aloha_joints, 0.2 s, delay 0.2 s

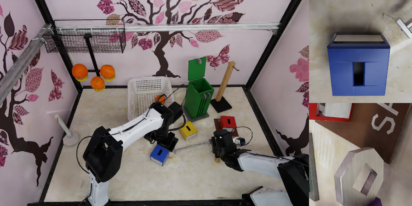R joints 22 77 21 10 20 94, 307 -238 49, 73 -7 -68, -68 -21 -71, 24. L joints -46 109 92 -73 1 -15, 249 46 128, 1 -1 -100, -51 -86 0, 93. Camera -139 77 873, 65 -1 -76, -2 -100 -1
[-0.795, 1.895, 1.612, -1.270, 0.013, -0.261, 0.99, 0.388, 1.348, 0.368, 0.174, 0.356, 1.648, 0.25]

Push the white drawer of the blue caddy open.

[-0.797, 1.932, 1.415, -1.035, 0.014, -0.263, 1.00, 0.388, 1.348, 0.367, 0.174, 0.356, 1.648, 0.00]
